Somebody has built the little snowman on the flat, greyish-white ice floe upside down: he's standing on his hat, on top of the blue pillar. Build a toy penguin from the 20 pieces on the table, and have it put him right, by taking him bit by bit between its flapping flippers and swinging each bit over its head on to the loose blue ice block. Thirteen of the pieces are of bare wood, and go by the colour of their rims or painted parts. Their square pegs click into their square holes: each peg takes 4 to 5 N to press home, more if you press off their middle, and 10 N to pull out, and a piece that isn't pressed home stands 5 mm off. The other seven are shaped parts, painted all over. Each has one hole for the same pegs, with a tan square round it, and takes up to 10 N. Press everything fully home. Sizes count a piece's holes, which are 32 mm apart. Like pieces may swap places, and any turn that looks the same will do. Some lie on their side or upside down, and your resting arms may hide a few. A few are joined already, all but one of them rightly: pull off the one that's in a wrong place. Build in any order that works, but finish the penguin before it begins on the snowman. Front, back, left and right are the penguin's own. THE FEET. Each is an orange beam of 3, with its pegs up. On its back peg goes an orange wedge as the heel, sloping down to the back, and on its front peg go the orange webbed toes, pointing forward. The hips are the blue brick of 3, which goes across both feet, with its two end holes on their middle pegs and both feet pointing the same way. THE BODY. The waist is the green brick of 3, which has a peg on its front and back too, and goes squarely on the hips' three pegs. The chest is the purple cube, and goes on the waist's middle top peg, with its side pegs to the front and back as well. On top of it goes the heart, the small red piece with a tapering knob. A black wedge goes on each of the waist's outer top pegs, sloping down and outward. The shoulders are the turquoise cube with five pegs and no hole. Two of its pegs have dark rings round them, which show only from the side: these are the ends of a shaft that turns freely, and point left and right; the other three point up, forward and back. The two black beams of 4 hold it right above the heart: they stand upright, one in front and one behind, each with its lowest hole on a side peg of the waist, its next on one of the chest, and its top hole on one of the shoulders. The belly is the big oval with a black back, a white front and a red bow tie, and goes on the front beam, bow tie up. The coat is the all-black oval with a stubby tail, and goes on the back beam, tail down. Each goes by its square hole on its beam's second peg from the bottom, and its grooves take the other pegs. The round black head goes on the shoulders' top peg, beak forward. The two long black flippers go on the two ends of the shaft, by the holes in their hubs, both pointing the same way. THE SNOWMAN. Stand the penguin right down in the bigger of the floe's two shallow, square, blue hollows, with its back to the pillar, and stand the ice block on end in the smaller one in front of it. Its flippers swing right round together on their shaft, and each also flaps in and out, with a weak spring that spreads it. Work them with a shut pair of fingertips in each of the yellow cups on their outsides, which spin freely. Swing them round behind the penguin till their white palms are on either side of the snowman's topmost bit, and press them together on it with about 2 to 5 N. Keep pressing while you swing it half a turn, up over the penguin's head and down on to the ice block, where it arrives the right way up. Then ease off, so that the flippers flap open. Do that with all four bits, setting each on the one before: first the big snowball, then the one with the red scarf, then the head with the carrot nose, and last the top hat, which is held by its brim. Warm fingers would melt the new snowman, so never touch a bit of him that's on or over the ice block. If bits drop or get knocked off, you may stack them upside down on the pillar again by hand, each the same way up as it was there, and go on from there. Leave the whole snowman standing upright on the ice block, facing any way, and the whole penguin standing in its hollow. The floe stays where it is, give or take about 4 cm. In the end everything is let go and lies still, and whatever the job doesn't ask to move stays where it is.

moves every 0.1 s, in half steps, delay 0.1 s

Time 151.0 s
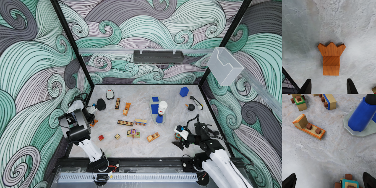C548 R559697328434564540551498586095 L400705356497600498596502473051

L510494499500504494500
L509494498500504494500
L509494498499504496500
L511494498499504496500
L511494498499504496500
L511494498498504494500
L511494498499504496500
L511494498499504496500
L511494498500504494500
L511494498500504494500
L513492500500504494500
L513490500502504493500
L513490500502504493500
L513490500502504493500
L513490500500504494500
L513490500500504494500
L511492498500504494500
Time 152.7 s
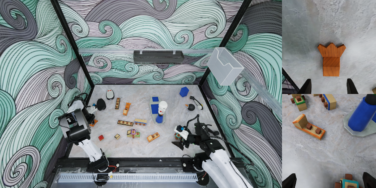C548 R559697328434564540551498586095 L400705356498600499596502473051

L511492498
L510490499
L510492499
L509492498
L509492498
L509490498
L509492498
L509492498
L509492498
L509498498
L509506498
L506518498
